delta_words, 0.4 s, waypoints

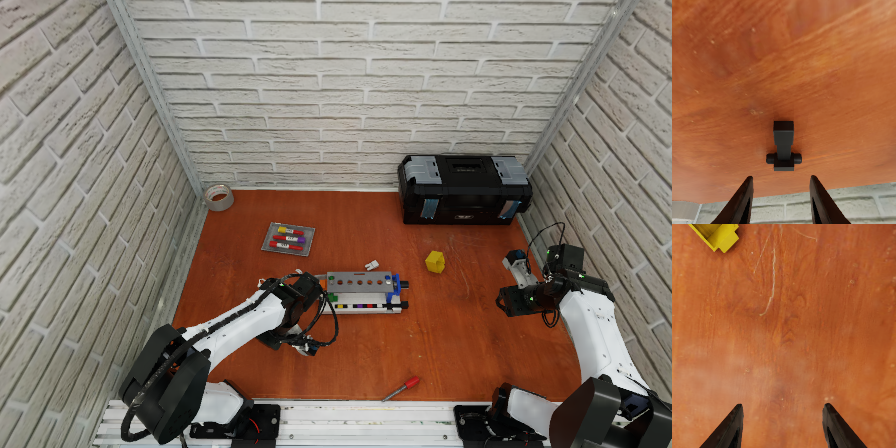R 442 762 364, -7 93 36, 99 0 17, 54. L -161 826 311, -33 93 17, -44 1 -90, 39. Camera 895, 1 78 62, 100 -1 0

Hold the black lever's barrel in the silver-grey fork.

R up 1 tipaway 0 close 1 L left 5 down 16 away 1 tipleft 1 open 1
